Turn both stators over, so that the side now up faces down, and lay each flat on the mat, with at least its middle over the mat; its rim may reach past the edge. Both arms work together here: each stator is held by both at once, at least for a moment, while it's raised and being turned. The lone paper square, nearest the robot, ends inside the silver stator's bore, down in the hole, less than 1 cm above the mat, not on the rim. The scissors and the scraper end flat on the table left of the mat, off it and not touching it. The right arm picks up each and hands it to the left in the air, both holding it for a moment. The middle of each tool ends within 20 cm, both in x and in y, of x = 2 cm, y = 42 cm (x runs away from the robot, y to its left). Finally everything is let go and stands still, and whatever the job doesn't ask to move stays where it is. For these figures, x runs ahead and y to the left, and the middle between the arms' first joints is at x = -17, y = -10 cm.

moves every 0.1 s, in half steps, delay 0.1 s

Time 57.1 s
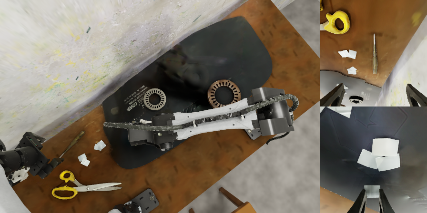C580 R504685260500600500530500595021 L413670244516598513426503567092

R476436648499522497500 L501476503
R477456660500522493500 L499478502
R484484627500516493500 L499488502
R492500593499510495500
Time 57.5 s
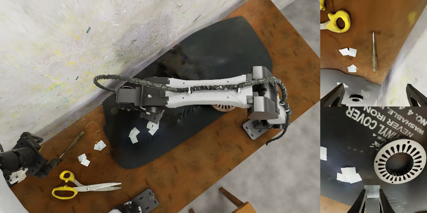C580 R497680283500600500542500591021 L413667244514598515426500567092

R507514548
R506518517 L500504500
R501506505 L500504500
R500500504 L500504500
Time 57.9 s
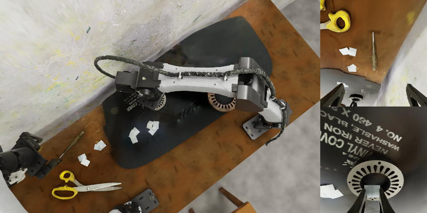C580 R497687291504600499544499590021 L413666244514598515426500567092

R497486505 L500504500
R498482503 L500504500
R501480503
R502480504
